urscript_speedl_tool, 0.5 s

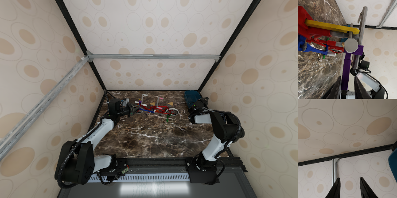R 483 576 488, 79 -8 61, -9 97 25, 33. L -72 571 397, 82 29 49, 24 -96 16, 21. Camera 793, 1 76 65, 100 -1 0

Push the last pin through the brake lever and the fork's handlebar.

speedl(in_tool([0.000, 0.000, 0.000, 0.00, 0.00, 0.00]), a=5) # right
rq_move(165) # right
speedl(in_tool([0.001, -0.040, 0.003, -0.31, 0.02, 0.47]), a=5) # left
rq_move(199) # left
